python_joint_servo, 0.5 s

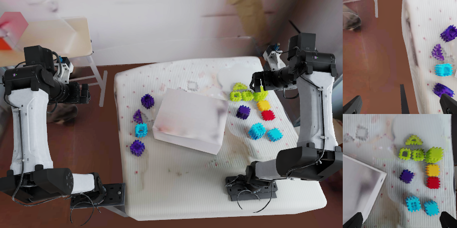R joints -13 77 94 -80 -10 -14, 287 -346 291, 48 6 -87, 7 -100 -4, 95. L joints 8 76 94 -82 5 9, 276 336 293, 45 -2 -89, -4 -100 0, 95. Camera -172 22 865, 53 -3 -85, -7 -100 -1
right.servo_j([-0.230, 1.340, 1.644, -1.395, -0.170, -0.245])
right.gripper.move(0.095)
left.servo_j([0.140, 1.324, 1.648, -1.434, 0.083, 0.155])
left.gripper.move(0.095)

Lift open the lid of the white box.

right.servo_j([-0.170, 1.545, 1.402, -0.846, -0.862, -0.723])
left.servo_j([-0.569, 1.164, 1.322, -1.282, -0.221, -0.457])
